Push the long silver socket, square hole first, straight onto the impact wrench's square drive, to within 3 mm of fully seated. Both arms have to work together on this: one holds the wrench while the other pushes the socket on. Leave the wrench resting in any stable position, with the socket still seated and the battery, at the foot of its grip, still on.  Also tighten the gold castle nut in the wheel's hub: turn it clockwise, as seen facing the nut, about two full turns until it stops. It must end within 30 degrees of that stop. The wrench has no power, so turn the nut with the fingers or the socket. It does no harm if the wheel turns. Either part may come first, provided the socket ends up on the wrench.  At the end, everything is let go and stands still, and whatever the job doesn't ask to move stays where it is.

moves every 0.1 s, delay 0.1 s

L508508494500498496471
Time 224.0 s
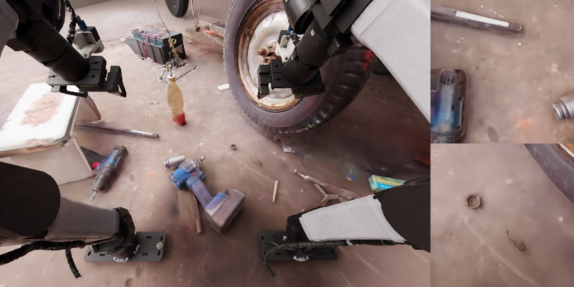C548 R542559347497589546600501505093 L433561347501588547600499501094

L515516488500497492471
L524523482500495487484
L529520482503494484500
L529517485505493484500
L530518487505493483500
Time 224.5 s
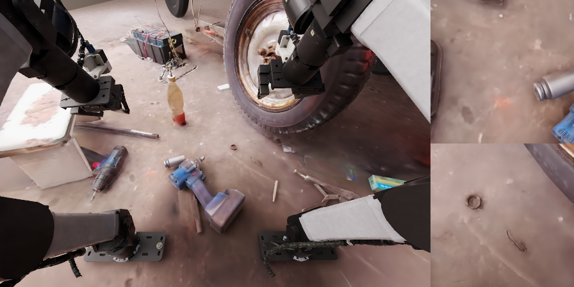C548 R542559347497589546600501505093 L438570341507590542599491505066

L530519488505492482500
L529518489505493482500
L530518488505492482500
L531517488505492482500
L530517488504492482500
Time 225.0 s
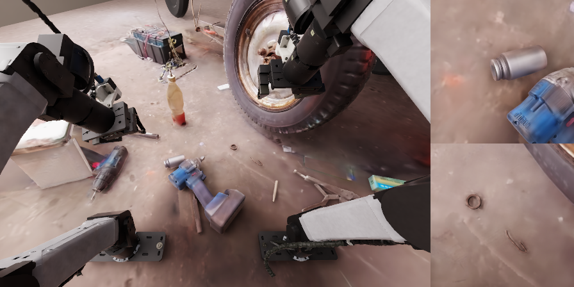C548 R542559347497589546600501505093 L449582331520587544595471514066

L529517488504492481500
L529518489503491481500
L529518489503492481500
L530518489503492481500
L529518489503491481500
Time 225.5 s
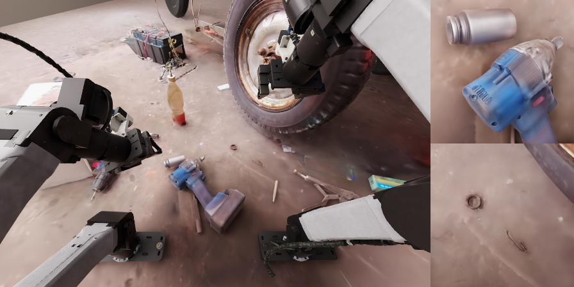C548 R542559347497589546600501505093 L460593322533582546586454521065

L528517489503491481500
L527517490502489481500
L526518491502487481500
L524516492502487482500
L521515494502484482500
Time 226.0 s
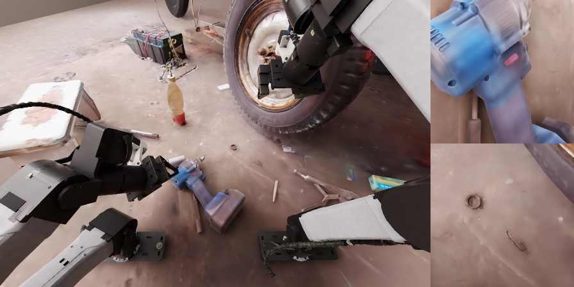C548 R542559347497589546600501505093 L472603313547575547575438522065

L517512498501482483500
L514509502501482484500
L509506506502481486500
L505500510503482488500
L504498509503484489500
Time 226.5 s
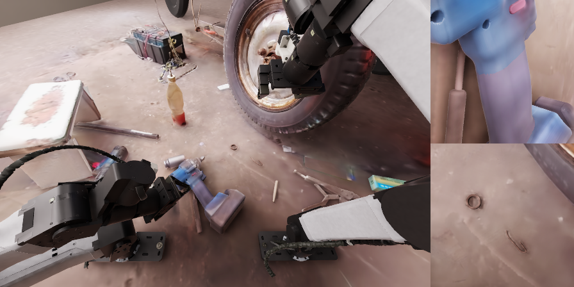C548 R542559347497589546600501505093 L481613306556568547564428528065

L503497509503486490500
L504498507503488491500
L504498506503490492500
L504497506502491492500
L504498506502491492500
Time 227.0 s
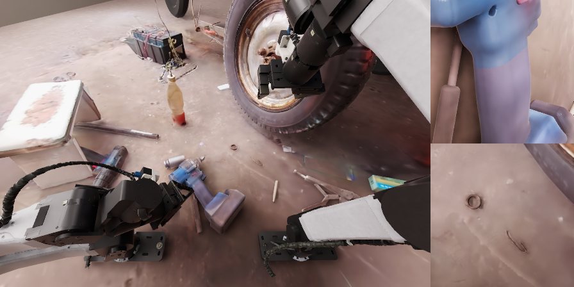C548 R542559347497589546600501505093 L483615305557564552556424532065

L504499504502493493500
L504498503502494494500
L502496505502494495500
L500494506503494496500
L499496506502495497500
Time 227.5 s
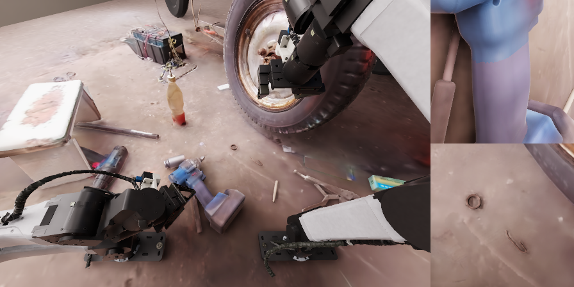C548 R542559347497589546600501505093 L485616304558561554551421534065

L499497505502496498500
L499497505502497498500
L500497504502498499500
L500498503
L500498502
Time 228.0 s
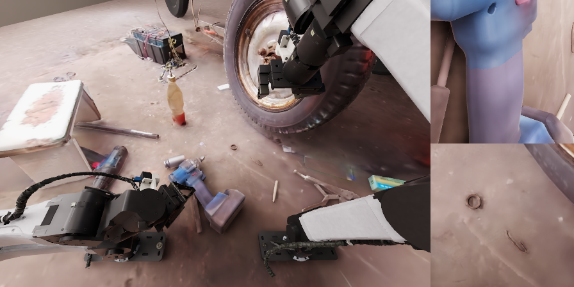C548 R542559347497589546600501505093 L485615305557559556549420535065

hold
hold
hold
L501496503499498508505
L502491507498496515505
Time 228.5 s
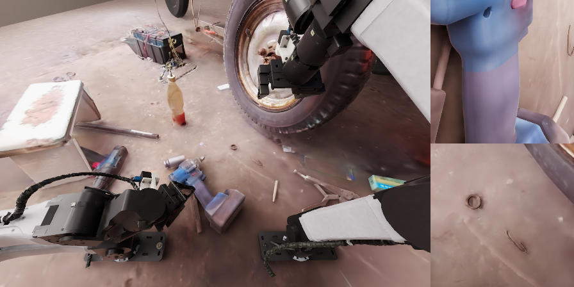C548 R542559347497589546600501505093 L485615306557559557548420535066

L507487511496495521500
L514481514496494520500
L519486515496495518500
L520493512496496516500
L517497511497497514500
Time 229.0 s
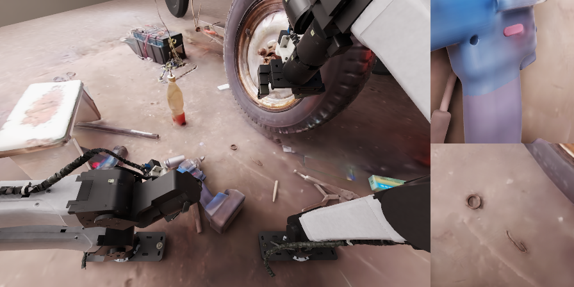C548 R542559347497589546600501505093 L487614311531576557567440543070

L511497507498498508500
L508497506499498506500
L507497505499499504500
L507498506499499506500
L507499506499498506500
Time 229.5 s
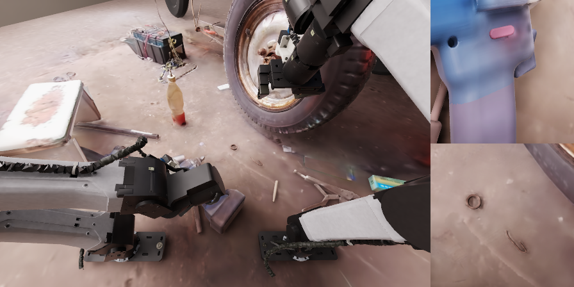C548 R542559347497589546600501505093 L491615313519581556573451547070

L507499506499499505500
L507499506499498506500
L505498505499499505500
L504497503499499503500
L500496501
